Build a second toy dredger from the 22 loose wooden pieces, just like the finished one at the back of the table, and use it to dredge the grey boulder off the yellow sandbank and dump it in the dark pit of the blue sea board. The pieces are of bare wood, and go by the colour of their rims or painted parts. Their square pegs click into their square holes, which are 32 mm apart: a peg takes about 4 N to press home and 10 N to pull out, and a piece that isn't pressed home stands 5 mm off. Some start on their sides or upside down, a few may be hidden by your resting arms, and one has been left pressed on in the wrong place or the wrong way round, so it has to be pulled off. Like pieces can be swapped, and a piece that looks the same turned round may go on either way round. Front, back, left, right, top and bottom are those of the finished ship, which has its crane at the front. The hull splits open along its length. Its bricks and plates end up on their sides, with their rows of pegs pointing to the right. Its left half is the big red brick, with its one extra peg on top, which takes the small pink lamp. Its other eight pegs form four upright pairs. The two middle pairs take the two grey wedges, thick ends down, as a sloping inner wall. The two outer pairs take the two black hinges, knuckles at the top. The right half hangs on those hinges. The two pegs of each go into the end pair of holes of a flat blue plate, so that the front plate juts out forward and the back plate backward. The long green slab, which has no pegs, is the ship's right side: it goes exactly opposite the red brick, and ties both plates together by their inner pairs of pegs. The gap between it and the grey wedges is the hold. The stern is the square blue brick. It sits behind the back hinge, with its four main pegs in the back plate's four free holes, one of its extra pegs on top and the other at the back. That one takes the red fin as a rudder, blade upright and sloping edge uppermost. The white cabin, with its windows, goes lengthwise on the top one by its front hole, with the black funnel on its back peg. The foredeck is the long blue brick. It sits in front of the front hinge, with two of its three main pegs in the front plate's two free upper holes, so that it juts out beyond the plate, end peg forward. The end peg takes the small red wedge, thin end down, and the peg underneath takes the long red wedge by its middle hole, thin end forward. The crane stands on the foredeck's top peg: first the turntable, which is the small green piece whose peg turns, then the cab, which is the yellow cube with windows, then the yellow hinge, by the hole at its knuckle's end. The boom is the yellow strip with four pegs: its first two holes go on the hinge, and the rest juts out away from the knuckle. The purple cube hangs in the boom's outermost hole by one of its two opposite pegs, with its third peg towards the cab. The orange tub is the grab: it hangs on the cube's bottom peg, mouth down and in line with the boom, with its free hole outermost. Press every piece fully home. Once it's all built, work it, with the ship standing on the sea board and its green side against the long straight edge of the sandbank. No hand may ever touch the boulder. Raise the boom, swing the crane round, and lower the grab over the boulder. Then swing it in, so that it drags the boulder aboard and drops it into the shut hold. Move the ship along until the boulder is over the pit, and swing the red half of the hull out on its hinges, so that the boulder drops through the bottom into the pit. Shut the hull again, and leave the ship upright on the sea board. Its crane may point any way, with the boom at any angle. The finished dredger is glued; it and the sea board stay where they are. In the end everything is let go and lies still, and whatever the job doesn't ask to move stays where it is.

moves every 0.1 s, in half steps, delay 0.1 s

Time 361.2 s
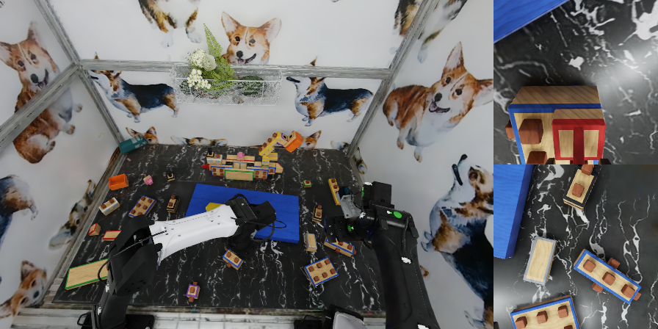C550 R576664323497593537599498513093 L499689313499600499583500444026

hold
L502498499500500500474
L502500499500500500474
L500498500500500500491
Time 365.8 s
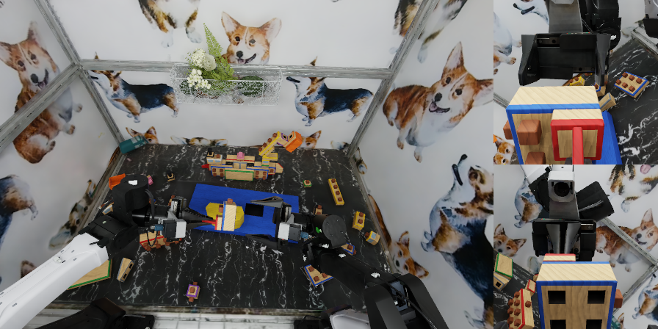C550 R504632317401484500510435576082 L481634316599516498488561422005

hold
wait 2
R488494501
R476490500499502498500
R460486501
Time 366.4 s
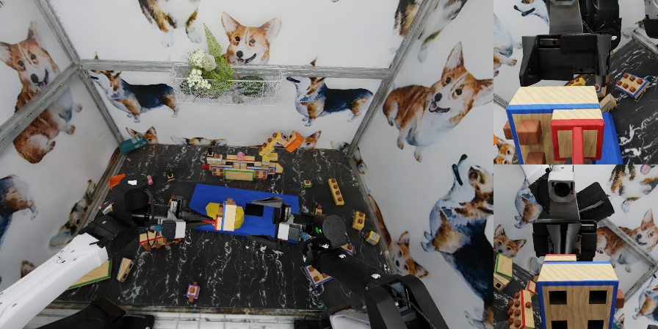C550 R503632316401484500510436576082 L481634316599516498488562422005

R458486509
R461488517499506498500
R468492521499508498500
R479494519502506499500
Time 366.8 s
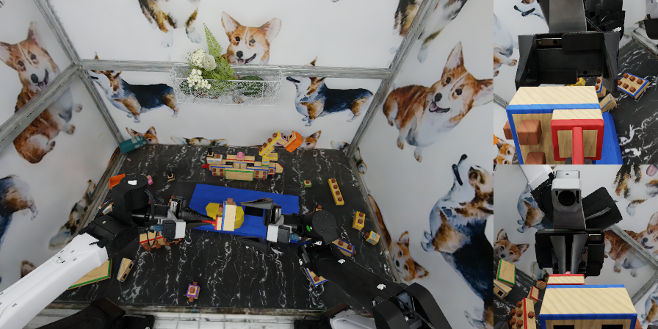C550 R497630314401485499509436577082 L481634316599516498488562422005

R481490515504506499500
R482488512506504501500
R479486512
R479486512
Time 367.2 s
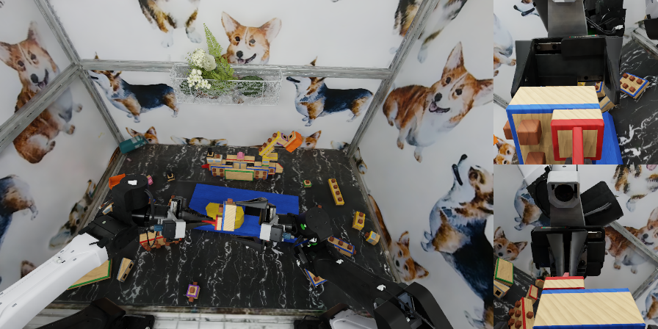C550 R494631315401486500509437577082 L481634316599516498488562422005

R477486513
R482490512
R489492512
R495494513
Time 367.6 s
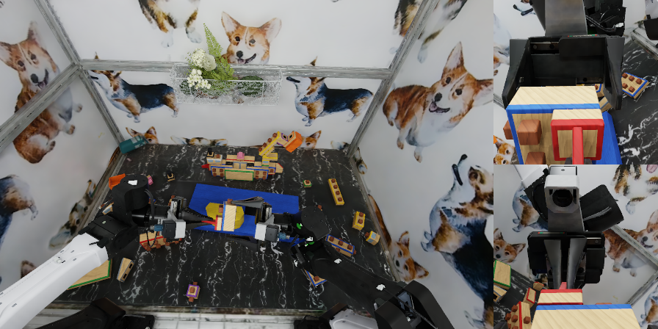C550 R491630315401485501510436576082 L481634316599516498488561422005

R493494512
R495494511
R495492511
R496492508
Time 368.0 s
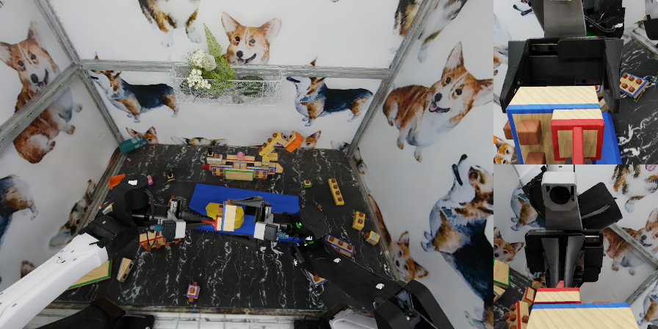C550 R491630316401485501510436576082 L481634316599516498488561422005

R498496504
hold
hold
hold
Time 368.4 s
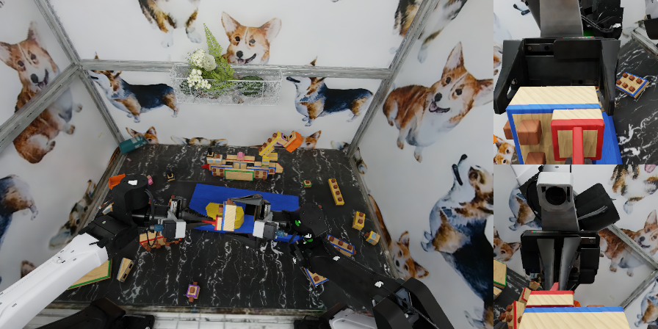C550 R491629316401485501511435575082 L481634316599516498488561422005

R500500500500500500460
R500500500500500500460
R500500500500500500460
R500500500500500500460
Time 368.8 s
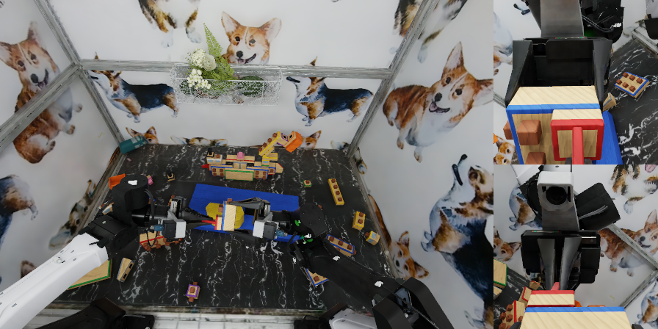C550 R491629316401485501511435575064 L481634316599516499489561422005

R500500500500500500460
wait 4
R502500499 L497500499
R504500499
R504500499 L494500499
R507500500 L494500499
R508500497 L492500498
R508500497 L490500500
R509500496 L490498500
R511500498 L487498499
R511502498 L487498499
R512500497 L487498499
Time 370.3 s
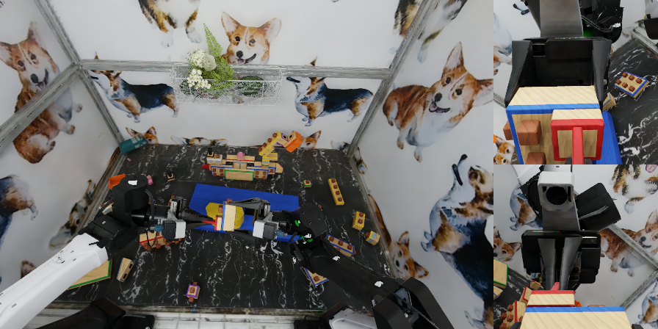C550 R490629316401485501510435576064 L481634316599517498488561422005

R512500499 L488498501
R512500499 L488498501
R512500499 L487498502
R512500499 L487498502
R512500499 L487498502
R512500499 L487498502
R512500499 L487498502
R512500499 L487498502
R514500500 L485498503
R517500500 L482496502
R519502499 L479496502
R523502502 L478496503498496501495
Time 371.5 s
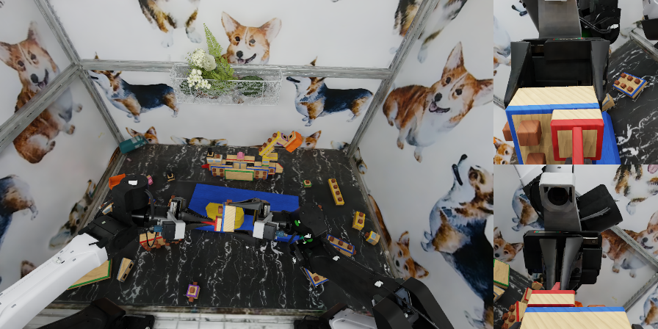C550 R490629316401486500509435576064 L481634315599517497488561422005

R523502502 L478496503
R523500502 L479496505
R521500503 L480494506
R522500504 L480494506
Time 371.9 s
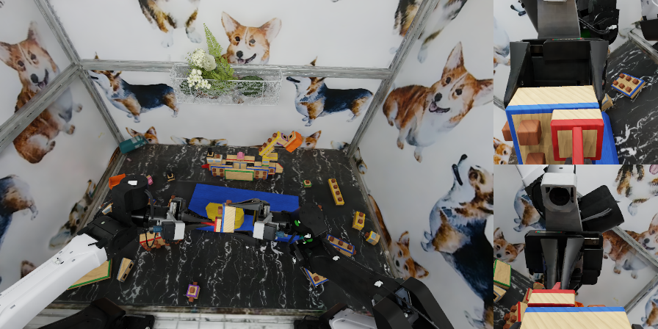C550 R490629315401486499508435576064 L481634315599517497487561422005

R522500504 L480494506
R522500504 L480494506
R522500504 L480494506
R522500504 L480494506
R524500503 L480494506
R524500503499506503490 L478494507
R524500503499506503490 L477494506499494498495
R526502502499506503490 L477496506499494498495
R524500503501506497490 L477494506498494504495
R515498497500502493490 L490496500498498508495
R505496489503494498490 L499502498495508503495
R502500492503488505490 L502502503495512496495
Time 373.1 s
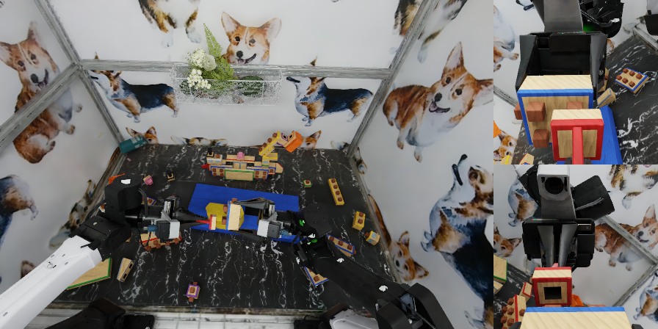C550 R493630317401487503511436576064 L478633316598518501489561422005

R501500494502494511490 L502510503496506491495
R503500493503502515490 L501508502498498487495
R504492485503508508490 L499502496500490493495
R502486489503514501490 L499486496503488501495
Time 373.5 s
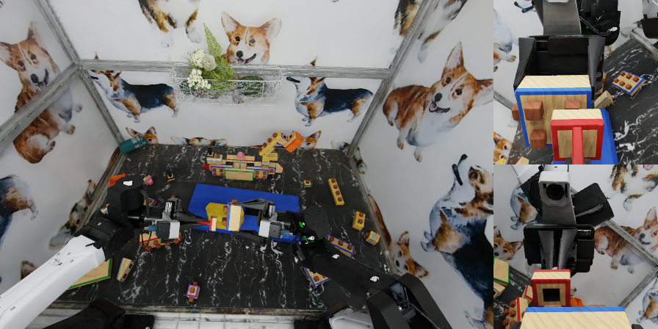C550 R494631317401484502511437577064 L478636315599515499490560420005

R498484494504506492490 L502478506504494507495
R496490498504498488490 L502488511500502514495
R494504506500496493490 L503498512497504507495
R497508502498494501490 L503512508496502501495
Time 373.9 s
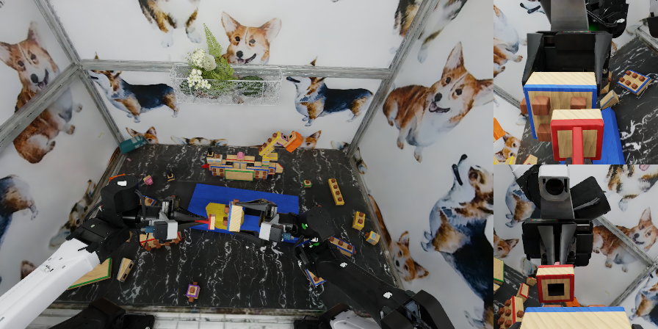C550 R494629316401486504512435575064 L477632316599516501491562422005

R497508499 L502520499493502497495
R499502496 L502514499
R502498492
R502500492
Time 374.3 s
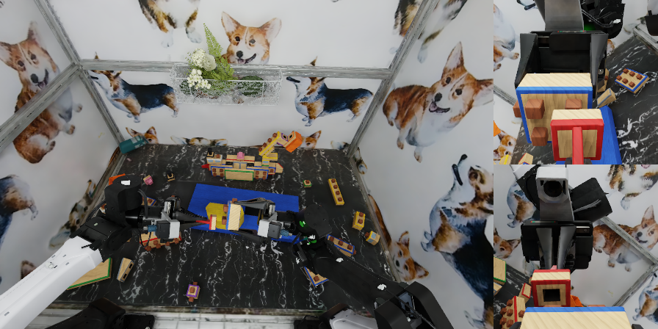C550 R493629317401485503512436576064 L478634316599517501490561421005

R502502492
R501504494
R501502497 L500504500
hold
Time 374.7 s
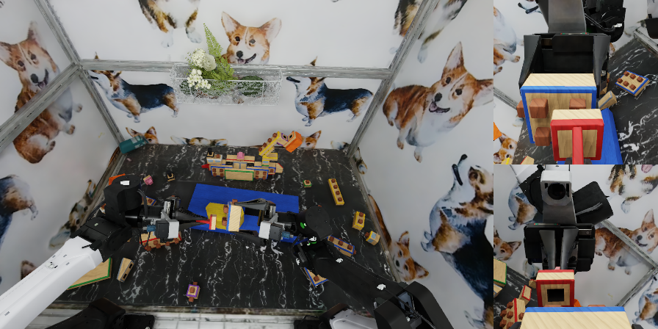C550 R494629316401485502512435575064 L478633315599516500490561421005

L501504502
L499504503
L499504503
hold
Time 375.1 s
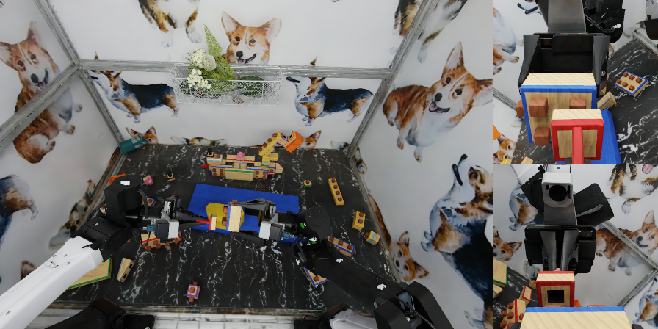C550 R494629316401485502511435575064 L478633315599516500490561421005

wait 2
R486506519473500496490 L499466498506500498495
R474508537447500493490 L498428497514500495495
R457514558411502486490 L505380482522494497495
R445512573388506484490 L510346469531488499495
